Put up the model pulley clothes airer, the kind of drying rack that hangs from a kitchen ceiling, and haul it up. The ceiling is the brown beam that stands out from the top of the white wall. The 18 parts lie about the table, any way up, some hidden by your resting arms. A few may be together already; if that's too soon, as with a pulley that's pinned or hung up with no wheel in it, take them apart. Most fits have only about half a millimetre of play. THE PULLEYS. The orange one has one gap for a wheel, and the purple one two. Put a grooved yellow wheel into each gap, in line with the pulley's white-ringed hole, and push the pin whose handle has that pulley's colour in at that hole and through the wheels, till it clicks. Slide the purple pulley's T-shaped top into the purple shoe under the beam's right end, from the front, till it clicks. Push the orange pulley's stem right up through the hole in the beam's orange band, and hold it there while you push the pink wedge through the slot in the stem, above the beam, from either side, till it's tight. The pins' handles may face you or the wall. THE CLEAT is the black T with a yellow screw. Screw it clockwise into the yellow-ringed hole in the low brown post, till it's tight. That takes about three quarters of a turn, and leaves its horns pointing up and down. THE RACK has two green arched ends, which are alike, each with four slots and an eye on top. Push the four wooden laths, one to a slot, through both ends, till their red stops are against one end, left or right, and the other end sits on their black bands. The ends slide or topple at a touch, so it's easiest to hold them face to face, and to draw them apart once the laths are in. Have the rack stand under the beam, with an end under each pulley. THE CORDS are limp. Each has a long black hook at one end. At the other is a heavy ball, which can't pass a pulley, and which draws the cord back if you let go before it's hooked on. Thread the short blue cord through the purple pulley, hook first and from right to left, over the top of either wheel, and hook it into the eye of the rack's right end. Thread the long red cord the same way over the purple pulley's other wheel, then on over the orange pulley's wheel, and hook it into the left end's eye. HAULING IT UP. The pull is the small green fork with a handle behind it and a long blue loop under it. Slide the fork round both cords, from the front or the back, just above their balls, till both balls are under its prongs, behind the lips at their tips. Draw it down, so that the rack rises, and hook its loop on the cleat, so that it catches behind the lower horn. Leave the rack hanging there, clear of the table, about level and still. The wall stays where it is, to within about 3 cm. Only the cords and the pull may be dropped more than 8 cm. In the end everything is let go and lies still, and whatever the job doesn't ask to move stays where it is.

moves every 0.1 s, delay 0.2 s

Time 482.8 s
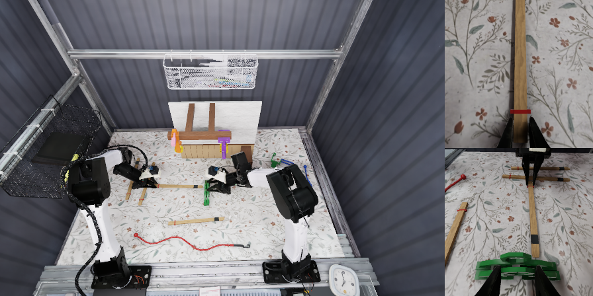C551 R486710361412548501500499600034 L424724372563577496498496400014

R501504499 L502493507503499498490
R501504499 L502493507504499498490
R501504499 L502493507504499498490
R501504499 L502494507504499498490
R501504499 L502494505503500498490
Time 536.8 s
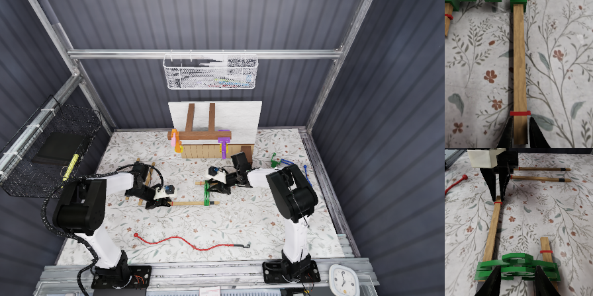C551 R486710361412547500499499600034 L445723348562578499501498400014

R501503501 L510499502
R501503501 L511499502
R501503501 L511499502
R501503501 L511499502
R501503501 L510500502
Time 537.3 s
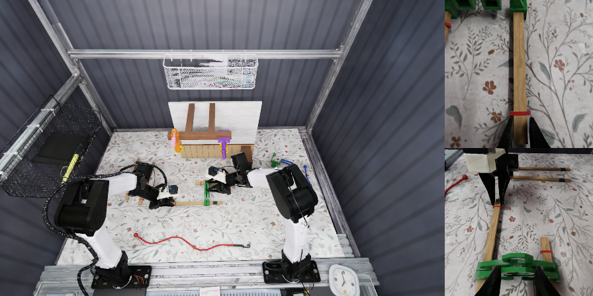C551 R486710361412547500499499600034 L448723348562578499501498400014

R501503501 L510500502
R501503501 L511499502
R501503501 L511499502
R501503501 L511499502
R501503501 L511499502
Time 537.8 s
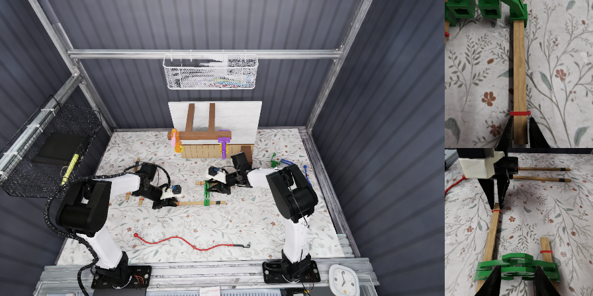C551 R486710361412547500499499600034 L452723348562578499501498400014

R501503501 L511499502
R501503501 L511499502
R501503501 L511499502
R501503501 L511500502
R501503501 L511500502
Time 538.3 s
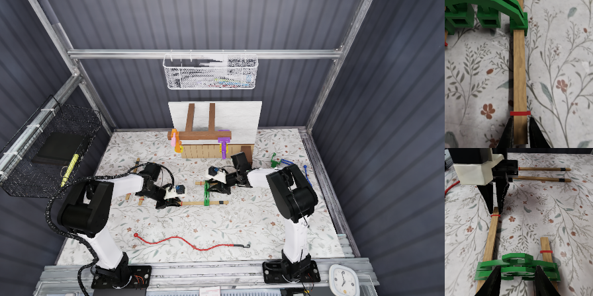C551 R486710361412547500499499600034 L455723348562579499501498400014

R501503501 L512500502
R501503501 L512500502
R501503501 L512500502
R501503501 L512500502
R501503501 L511500502501501498500
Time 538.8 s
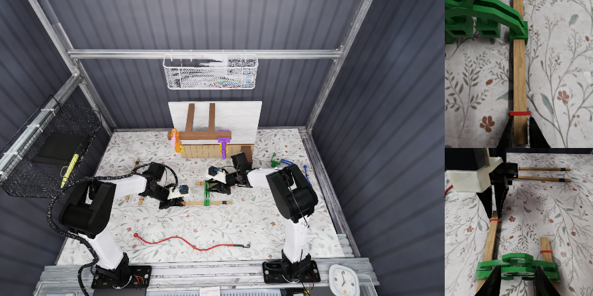C551 R486710361412547500499499600034 L458723348562579499501498400014

R501503501 L512500502
R501503501 L513500502
R501503501 L514500503
R501503501 L514500503501501497500
R501503501 L514500503
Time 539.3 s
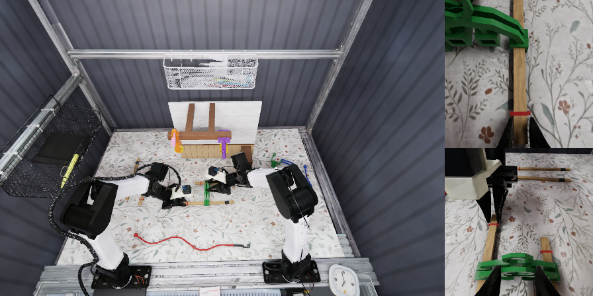C551 R486710361412547500499499600034 L461723348561579500501498400014

R501503501 L515500503501501497500
R501503501 L515500503501501497500
R501503501 L516501503501502497500
R501503501 L516501503501502497500
R501503501 L516501503501502497500
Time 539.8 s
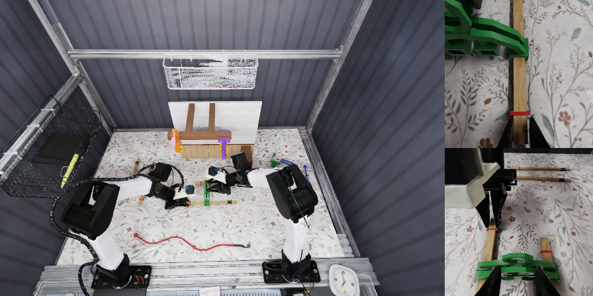C551 R485710361412547500499499600034 L464723348561579500502499400014

R501503501 L517501503501502497500
R501503501 L517501503500502497500
R501503501 L518501503500502497500
R501503501 L518501503500502496500
R501503501 L518501503500502496500
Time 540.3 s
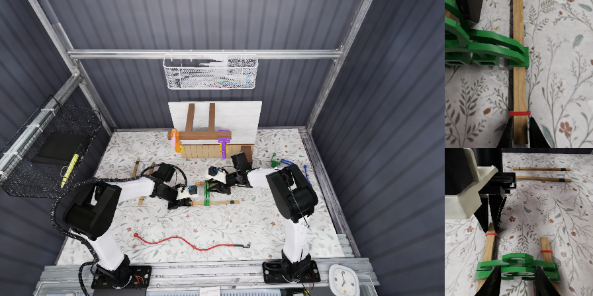C551 R485710361412547500499499600034 L467723348561579501503499400014

R501503501 L518501504500502496500
R501503501 L519500504500502496500
R501503502 L519500504500503497500
R501503502 L516500504500503497500
R501503502 L513500503500502497500
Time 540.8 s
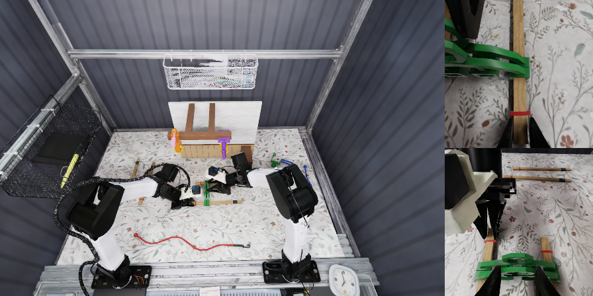C551 R485710361412547500499499600034 L471723348561579501503499400014

R501503502 L510500503500502496500
R501503502 L509500503500502496500
R501503501 L509500503501502496500
R501503502 L509500503501502497500
R501503502 L509500503501502497500
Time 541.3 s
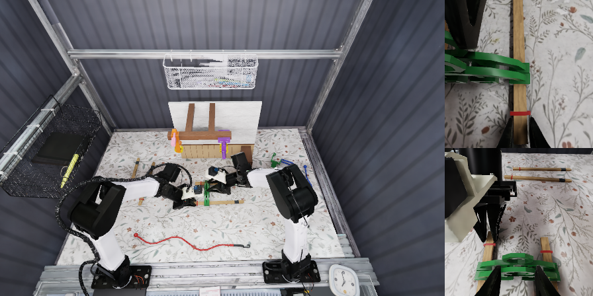C551 R485710361412547500499499600034 L472723348561579501502499400014

R501503502 L507500503500502497500
R501503502 L504499502
R501503502 L501499502
R501503502 L500499501
R501503502
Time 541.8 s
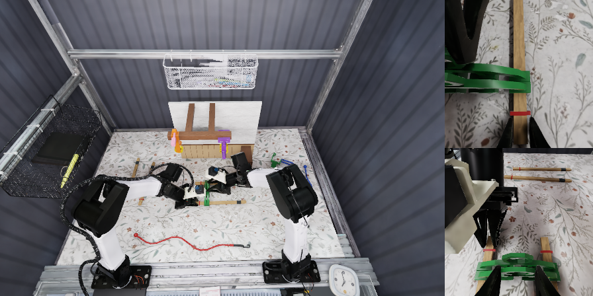C551 R485710361412547500499499600034 L474723348563577499501499400014

R501503502
R501503501
R501503502
R501503502
R501503501
R501503502
R501503502 L499499501501500500514
R501503502 L500499501501500500512
R501503502 L499499501501500500506
R501503502
R501503502
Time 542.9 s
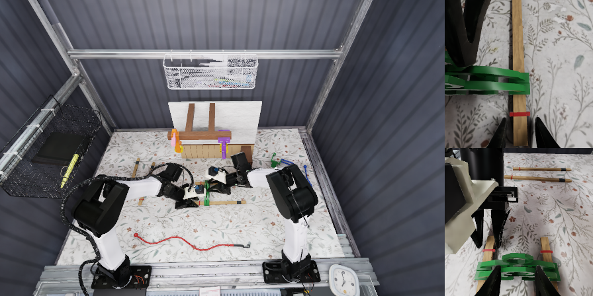C551 R485710361412547500499499600034 L475723348564577499500498400026

R501503501
R501503502
R501503502 L498499501
R501503502 L495497501
R501503502 L492494501
R501503502 L487488500
R501503502 L484482500
R501503502 L479473498
R501503502 L476467497
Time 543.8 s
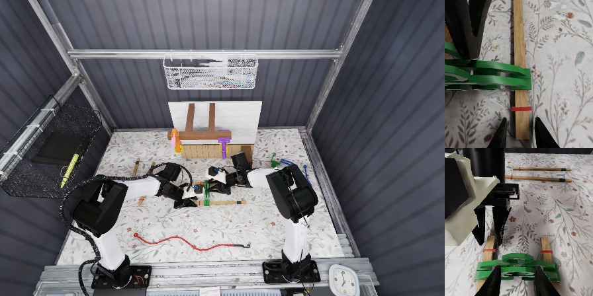C551 R485710361412547500499499600034 L472722349564577500500500400026

R501503502 L464465495498491501508
R501503502 L453466492497482501508
R501503502 L448477486496473501500
R501503501 L447491482494467501500
R501503502 L450503482493463501500
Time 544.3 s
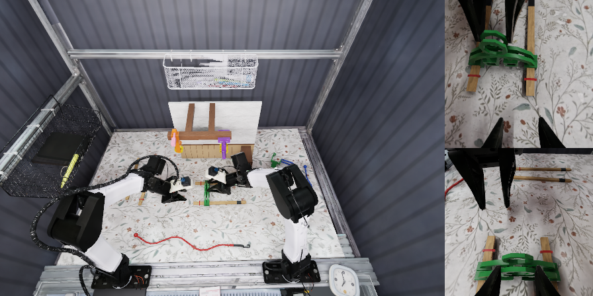C551 R485710361412547500499499600034 L460709351564576511511505401034

R501503502 L452507489494461500500
R501503502 L453504496496459500500
R501503502 L452502500498458500500
R501503501 L451501500499457500500
R501503502 L449502499498457500500
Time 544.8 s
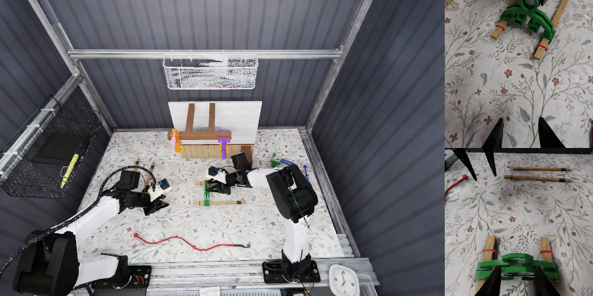C551 R485710361412547500499499600034 L440707344554576536556500417034

R501503502 L448503499498456500500
R501503502 L447504500497456500500
R501503502 L446507499497456500500
R501503501 L446510499497456500500
R501503502 L452518502498461500500
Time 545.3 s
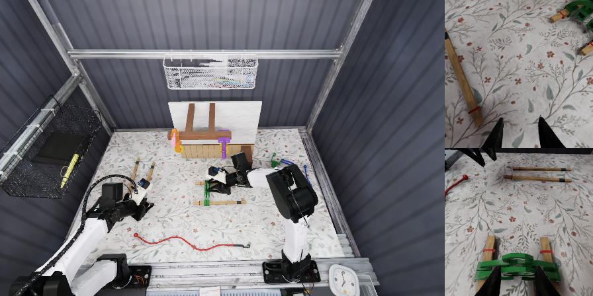C551 R485710361412547500499499600034 L422707343531576557589499454034

R501503502 L458523506500465501500
R501503502 L471523511501476501500
R501503502 L481520516502484502500
R501503502 L487513518504490502500
R501503502 L490509518505492502500
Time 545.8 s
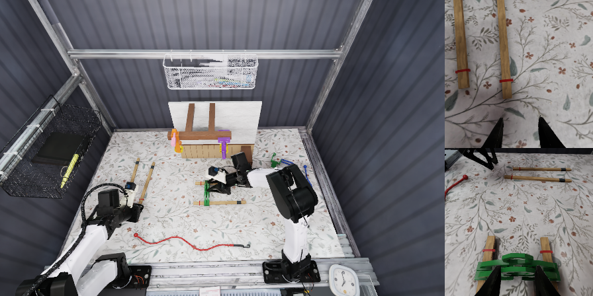C551 R485710361412547500499499600034 L412715342512579560599497484034

R501503502 L491504513505493502500
R501503502 L492500510505494502500
R501503501 L493498506504495502500
R501503502 L494499504503496502500
R501503502 L495501502502496502500
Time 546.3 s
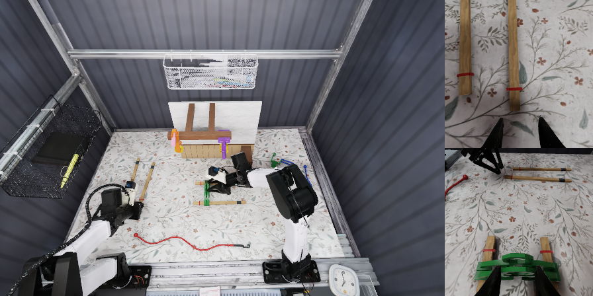C551 R485710361412547500499499600034 L410719346509578562599497489034

R501503502 L495501502501496502500
R501503502 L496501501501497501500
R501503502 L496500502
R501503502 L498500501
R501503502
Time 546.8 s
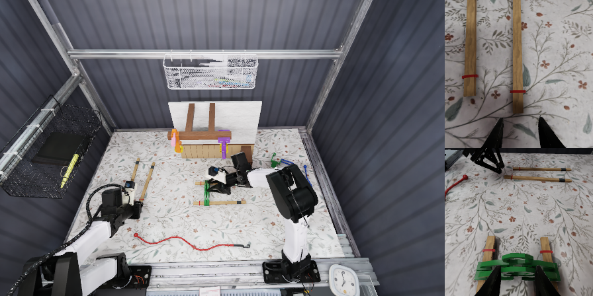C551 R485710361412547500499499600034 L409719347506577564600499492034

R501503502
R501503502
R501503502
R501503502 L500504502
R501503502 L501507504
R501503502 L501510507
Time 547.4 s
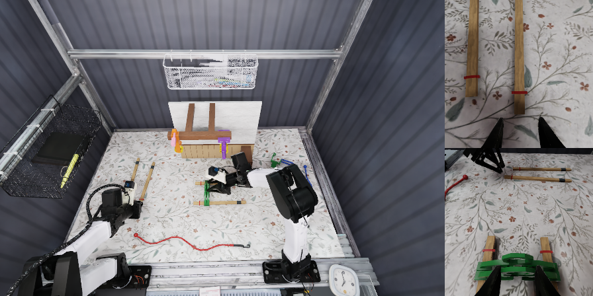C551 R485710361412547500499499600034 L409719347506577564600499492034

R501503502 L501509509
R501503502 L500505510
R501503502 L500503510503500500500
R501503501 L501502510503500500500
R501503502 L501503509
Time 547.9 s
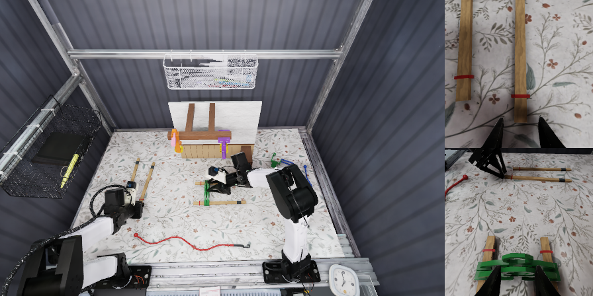C551 R485710361412547500499499600034 L409723348506578562600498493034

R501503502 L501502507
R501503502 L501501506
R501503501 L502502505
R501503502 L502502503
R501503502 L502502502
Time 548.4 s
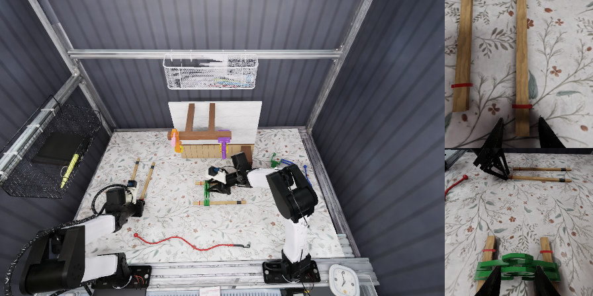C551 R485710361412547500499499600034 L408725351505577564600499493034

R501503501 L502502500
R501503502 L502502499
R501503501 L502502498
R501503502 L501502498
R501503502 L501502498
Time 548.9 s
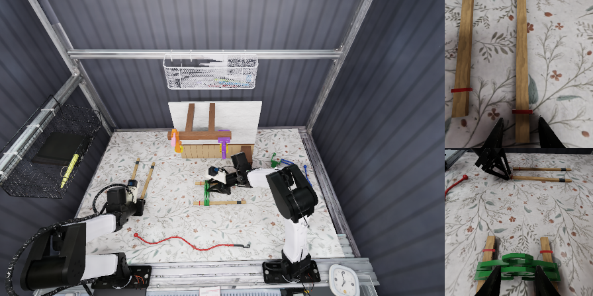C551 R485710361412547500499499600034 L409725352505576565600499493034

R501503502 L501502498
R501503502 L501502498
R501503502 L501502498
R501503502 L501502498
R501503502 L501501498
R501503502 L501501498
R501503502 L501502498
R501503502 L501501499
R501503502 L501501498
R501503501 L501501499
R501503502 L501502499
R501503502 L501501499
R501503502 L501501499
R501503502 L501501499
R501503502 L501501499
R501503502 L501501499
R501503502
R502503502
R501503502 L501501499
R501503502 L502501498
R501503502 L502501498
R501503502 L502501498
R502503502 L501501498500500500466
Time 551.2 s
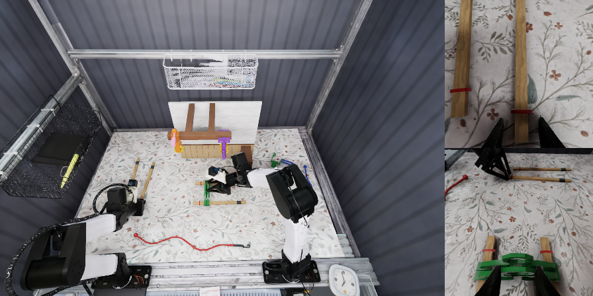C551 R485710361412547500499499600034 L409725352505576564600499493034

R501503502 L501501498500500500466
R501503501 L501501498500500500487
R501503502 L500501498500500500487
R501503502 L500501498500500500487
R501503502 L500493498
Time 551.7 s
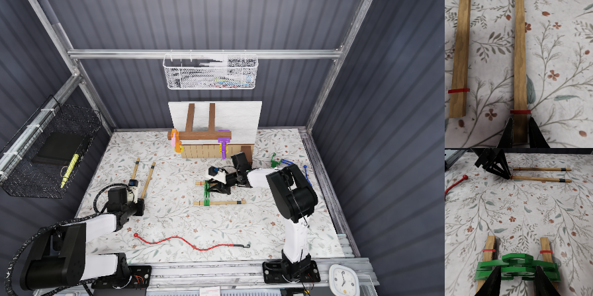C551 R485710361412547500499499600034 L409725352505576564600499492014

R501503502 L500484498
R501503502 L500474498498504501490
R501503502 L500466502498508502490
R501503502 L500465504497515504490
R501503502 L501468504497521506490
R501503502 L501474500497526506490
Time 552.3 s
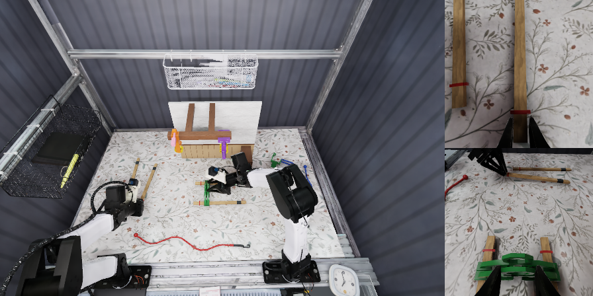C551 R485710361412547500499499600034 L411719350510580559599498486014

R501503502 L503476498497529506490
R501503502 L504479499498531505490
R501503502 L505482500498531505490
R501503502 L506486502498532505490
R501503502 L506487503498532505490
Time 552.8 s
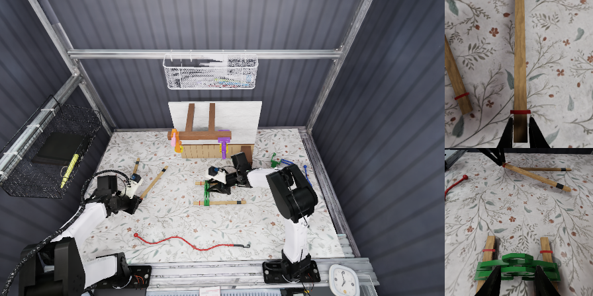C551 R485710361412547500499499600034 L412712348523586545590499455014

R501503502 L505487507500532503490
R501503502 L504487510501532502490
R501503502 L504489513503532499490
R501503502 L506490516504532497490
R501503502 L506492519506531494490
